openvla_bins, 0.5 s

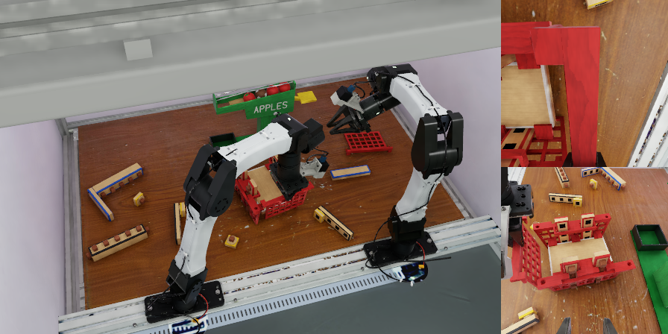R 229 -110 1333, -84 45 29, -19 -76 63, 24. L 101 75 1306, 3 66 75, 42 67 -61, 12. Camera 1164, 1 -67 -74

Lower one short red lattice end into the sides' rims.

128 128 128 128 128 128 69 128 128 128 129 128 128 0
